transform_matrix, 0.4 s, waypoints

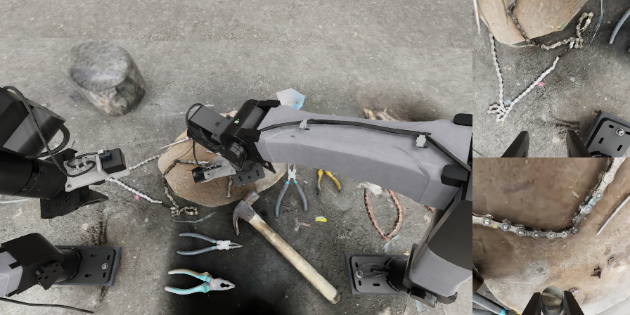R 240 -25 306, 25 -4 -97, 91 35 22, 21. L 144 266 390, 12 -20 -97, -93 -37 -4, 36. Camera 37 -12 808, 40 1 -92, 3 -100 0
right matrix: -0.325 0.912 0.249 0.240 0.937 0.346 -0.043 -0.025 -0.125 0.219 -0.968 0.306; gripper: 0.021
left matrix: 0.354 -0.927 0.123 0.144 -0.905 -0.373 -0.205 0.266 0.236 -0.039 -0.971 0.390; gripper: 0.036

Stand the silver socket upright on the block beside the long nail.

right matrix: -0.128 0.957 0.261 0.253 0.953 0.046 0.300 -0.006 0.275 0.287 -0.917 0.335; gripper: 0.000
left matrix: 0.358 -0.926 0.119 0.144 -0.904 -0.376 -0.203 0.266 0.233 -0.035 -0.972 0.390
